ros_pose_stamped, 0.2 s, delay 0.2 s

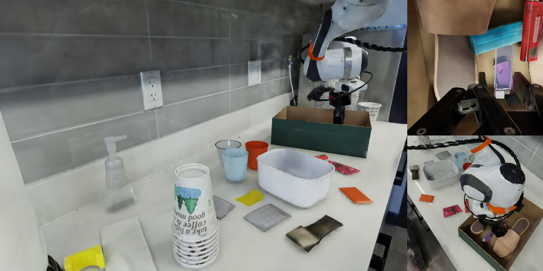R 489 -432 52, -6 -7 -100, 33 -94 4, 35. Camera 84 534 373, 75 -58 -32, -62 -79 -4
pose: {position: {x: 0.4893, y: -0.4324, z: 0.0519}, orientation: {x: 0.985, y: 0.169, z: -0.033, w: 0.028}}
gripper: {position: 0.0353}

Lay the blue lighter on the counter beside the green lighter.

pose: {position: {x: 0.4943, y: -0.4392, z: 0.0500}, orientation: {x: 0.982, y: 0.182, z: -0.030, w: 0.039}}
gripper: {position: 0.0352}
